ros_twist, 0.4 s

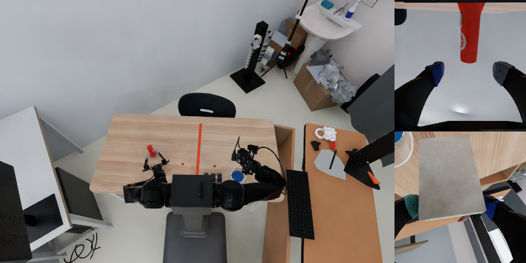R 252 -325 164, 19 -48 -85, 93 -20 32, 85. L 301 264 102, 91 39 -16, -39 92 -1, 70. Camera -163 -38 1292, 47 3 -88, 2 -100 -2

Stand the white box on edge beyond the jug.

right_twist: {linear: {x: -0.087, y: -0.040, z: -0.038}, angular: {x: -0.25, y: 0.28, z: 0.18}}
right_gripper: {position: 0.044}
left_twist: {linear: {x: 0.000, y: 0.000, z: 0.000}, angular: {x: 0.00, y: 0.00, z: 0.00}}
left_gripper: {position: 0.070}
